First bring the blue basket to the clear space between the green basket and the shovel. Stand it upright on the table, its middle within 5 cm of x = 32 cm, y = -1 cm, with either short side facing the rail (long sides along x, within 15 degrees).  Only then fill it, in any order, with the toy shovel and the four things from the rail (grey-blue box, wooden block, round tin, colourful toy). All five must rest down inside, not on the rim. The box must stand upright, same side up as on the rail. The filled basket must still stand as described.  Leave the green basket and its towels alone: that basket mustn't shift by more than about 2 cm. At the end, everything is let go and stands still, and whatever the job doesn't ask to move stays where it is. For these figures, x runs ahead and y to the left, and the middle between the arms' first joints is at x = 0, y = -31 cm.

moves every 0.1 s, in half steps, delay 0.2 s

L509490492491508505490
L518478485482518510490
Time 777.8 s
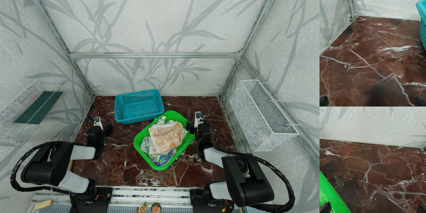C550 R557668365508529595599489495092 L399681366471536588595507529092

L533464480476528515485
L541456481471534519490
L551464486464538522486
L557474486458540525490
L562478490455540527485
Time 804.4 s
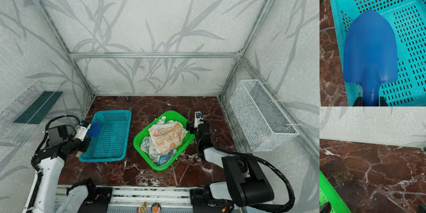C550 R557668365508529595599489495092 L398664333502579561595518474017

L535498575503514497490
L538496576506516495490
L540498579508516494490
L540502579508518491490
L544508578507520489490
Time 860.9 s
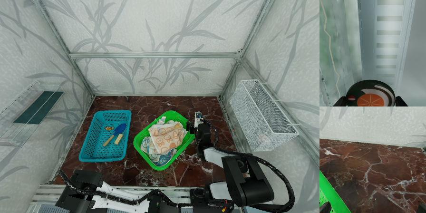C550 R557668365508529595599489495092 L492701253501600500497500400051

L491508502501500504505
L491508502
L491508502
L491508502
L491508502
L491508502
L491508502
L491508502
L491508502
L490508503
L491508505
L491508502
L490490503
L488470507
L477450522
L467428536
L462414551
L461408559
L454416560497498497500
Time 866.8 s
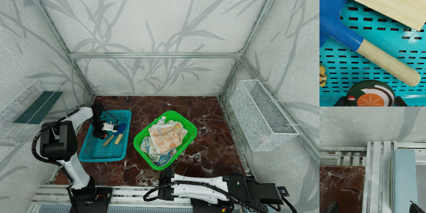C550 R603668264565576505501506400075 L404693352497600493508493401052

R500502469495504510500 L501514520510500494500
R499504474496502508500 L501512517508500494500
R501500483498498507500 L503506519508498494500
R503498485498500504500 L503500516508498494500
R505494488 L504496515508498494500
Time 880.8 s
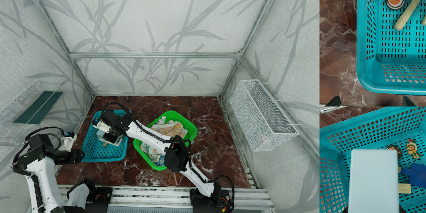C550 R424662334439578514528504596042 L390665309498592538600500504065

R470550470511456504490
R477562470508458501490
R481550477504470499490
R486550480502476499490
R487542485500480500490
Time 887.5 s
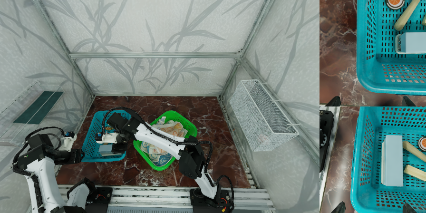C550 R439657317443582495491500600061 L390665309498592538600500504065

R498506501
R498506501
R500506503
R500506503
R498506501
R498506501
R498506501
R498506501
R498506501
R498506501
R498506501
R498506501
R498504501
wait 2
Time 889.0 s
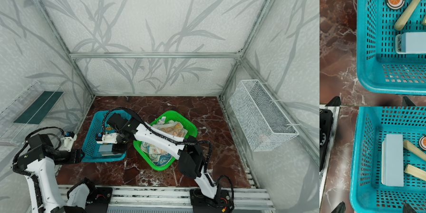C550 R439658317444583495491500600061 L390665309498592538600500504065

done
